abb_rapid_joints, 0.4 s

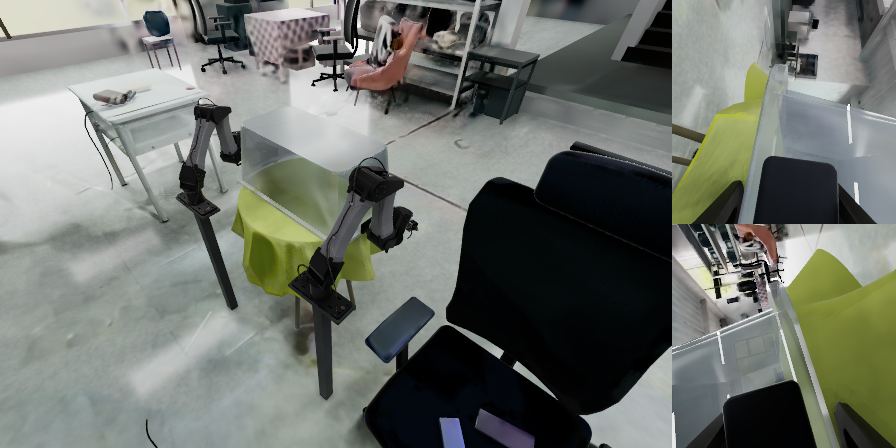R joints -9 125 39 65 -54 82, 424 -279 27, 68 71 -21, -27 -3 -96, 68. L joints 25 136 52 72 69 -82, 448 384 27, 70 -71 -9, 12 -1 99, 60. Camera -433 -795 820, 57 50 -65, 66 -75 0
T_ROB_R: MoveAbsJ [-9.1,124.9,38.6,64.5,-54.0,81.7], vmax, fine, tool0;
T_ROB_R: g_MoveTo 68.3;
T_ROB_L: MoveAbsJ [24.5,136.5,51.8,72.4,68.8,-82.3], vmax, fine, tool0;
T_ROB_L: g_MoveTo 60.3;

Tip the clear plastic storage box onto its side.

T_ROB_R: MoveAbsJ [-9.1,125.2,38.2,64.6,-53.9,84.0], vmax, fine, tool0;
T_ROB_R: g_MoveTo 28.2;
T_ROB_L: MoveAbsJ [24.6,135.8,52.2,69.5,69.4,-81.7], vmax, fine, tool0;
T_ROB_L: g_MoveTo 19.8;
